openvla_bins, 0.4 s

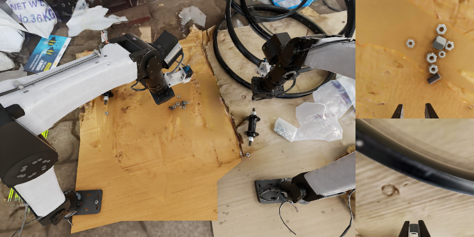R 310 -82 577, 0 35 94, 99 11 -4, 11. L -47 -83 537, 14 20 97, 46 85 -24, 24. Camera 547, 1 -35 -94

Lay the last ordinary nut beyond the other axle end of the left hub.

128 128 128 128 128 128 0 153 127 136 128 130 147 63
